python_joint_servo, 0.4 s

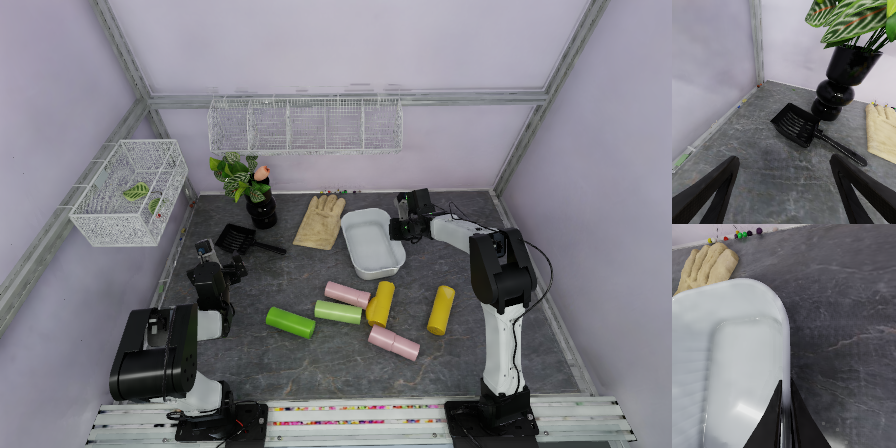R joints 14 126 89 -17 -11 11, 524 -142 49, 51 33 -80, 19 -94 -27, 4. L joints 6 87 20 49 -9 -9, 382 374 112, 92 26 -31, 30 -95 9, 92. Camera -124 51 872, 64 -1 -77, -1 -100 0
right.servo_j([0.240, 2.208, 1.560, -0.302, -0.193, 0.191])
right.gripper.move(0.004)
left.servo_j([0.101, 1.525, 0.354, 0.854, -0.152, -0.158])
left.gripper.move(0.092)

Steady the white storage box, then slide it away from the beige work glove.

right.servo_j([0.148, 2.177, 1.517, -0.310, -0.234, 0.111])
right.gripper.move(0.000)
